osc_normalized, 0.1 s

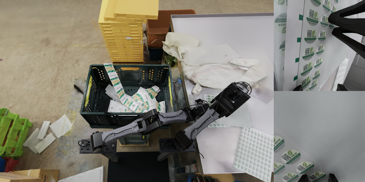R 250 -554 21, 0 0 -100, -76 -65 0, 28. L 177 -481 35, 11 -84 -53, 6 -53 85, 45. Camera -158 1 1008, 48 0 -88, -1 -100 -1

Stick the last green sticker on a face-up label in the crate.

[0.002, -0.002, 0.001, 0.000, 0.000, 0.000, 0.41, 0.000, 0.000, 0.000, 0.005, -0.001, 0.000, 0.02]
